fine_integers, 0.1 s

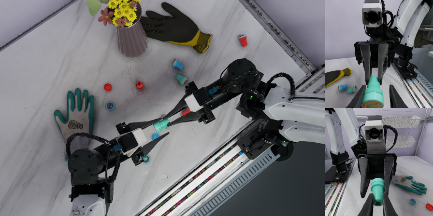R 198 -66 205, 15 99 -3, 99 -15 1, 16. L 197 -33 199, -17 -99 -1, -98 17 -4, 37. Camera 151 -5 773, 14 -11 -98, -61 -79 0
19796,-6577,20539,-13340,-11640,-13088,1614,19721,-3340,19904,10610,-13191,11116,3696

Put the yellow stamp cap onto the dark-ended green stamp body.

20087,-6782,20060,-13620,-11473,-12944,132,20406,-2853,19812,10797,-13088,11316,3806
